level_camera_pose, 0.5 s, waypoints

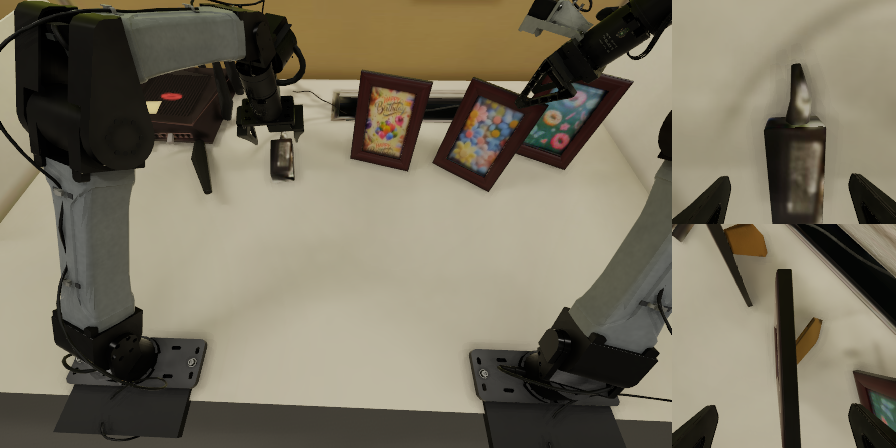R 336 312 458, -46 87 17, 65 20 73, 92. L -139 447 503, -1 98 19, 100 0 8, 88. Camera 509, -1 85 53, 100 1 0
R584578365454587517565520573092 L465612376499598519600500508088

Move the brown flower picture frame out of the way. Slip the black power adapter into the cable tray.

R583577366452585520563518576092 L466611378499598521600499510087
